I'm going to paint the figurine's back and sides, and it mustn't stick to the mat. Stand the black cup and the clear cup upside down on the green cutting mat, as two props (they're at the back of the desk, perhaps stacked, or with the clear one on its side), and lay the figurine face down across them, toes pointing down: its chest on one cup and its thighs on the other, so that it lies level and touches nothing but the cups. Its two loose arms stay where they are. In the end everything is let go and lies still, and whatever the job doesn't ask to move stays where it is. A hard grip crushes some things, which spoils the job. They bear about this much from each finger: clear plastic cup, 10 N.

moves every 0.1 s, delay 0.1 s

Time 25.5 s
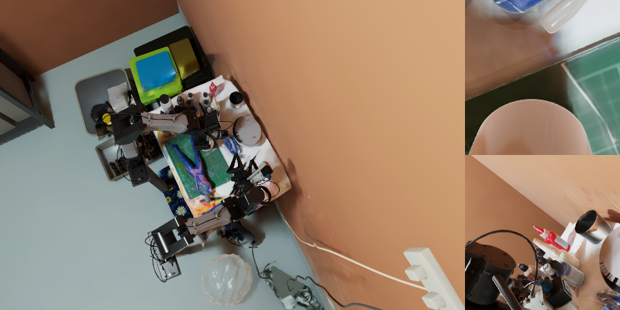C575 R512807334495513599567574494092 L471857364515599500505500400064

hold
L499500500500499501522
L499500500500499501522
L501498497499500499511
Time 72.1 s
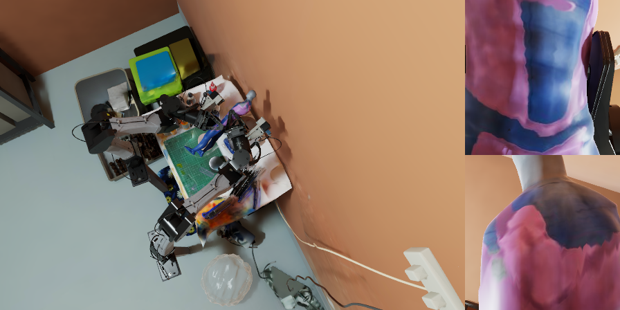C575 R501774366478488597525595517054 L495778351588484456474405481074

R500503500499500500460
R500503500499500500460
R500503500
R500503500
R500503500
R500502500
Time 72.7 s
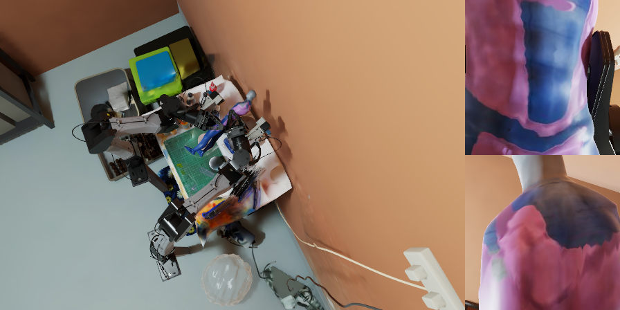C575 R501774366478489597525595517054 L495778351588484456474405482074

hold
L500498500
hold
hold
L500498500
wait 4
L500498500500500499519
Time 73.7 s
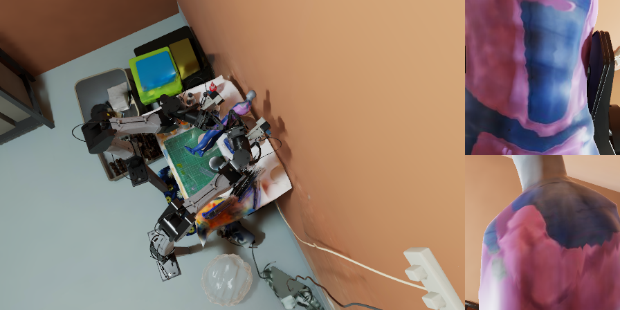C575 R501774366478489597525595517054 L495778351588484456474405482074

L500498500500500499519
L500499500500500500516
R499498499 L502505501498500503500
R499498499 L502504501498500503500
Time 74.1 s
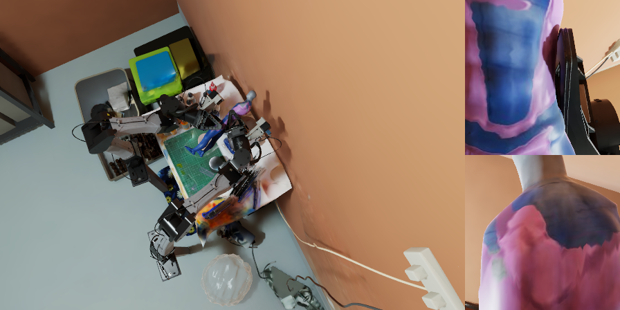C575 R501775366478490597525595516054 L494776351588482455471407480091

R499498499 L502504501498500503500
R501499492 L493505505
R503499486 L483506509
R503500482 L475507513
